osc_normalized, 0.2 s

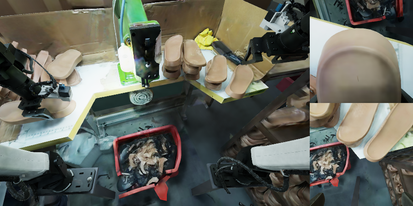R 273 -351 229, 42 0 -91, 2 -100 0, 94. L 226 368 68, 6 -14 -99, -100 -7 -5, 83. Camera -87 3 483, 62 -3 -79, -4 -100 1

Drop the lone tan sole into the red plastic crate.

[0.000, 0.000, 0.000, 0.000, 0.000, 0.000, -1.00, 0.004, 0.005, -0.007, -0.005, 0.007, 0.004, -0.18]
